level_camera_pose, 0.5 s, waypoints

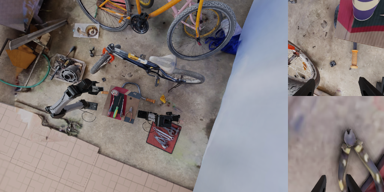R 306 1408 -120, 26 96 3, 7 1 -100, 34. L -402 1070 165, 41 88 25, -3 29 -96, 72. Camera 1445, 1 100 8, 100 -1 0
R576852220526596503507501400034 L399768291541588525497529404072

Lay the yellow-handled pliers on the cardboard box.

R576855219528596501504500400034 L399768291541588525497528404073
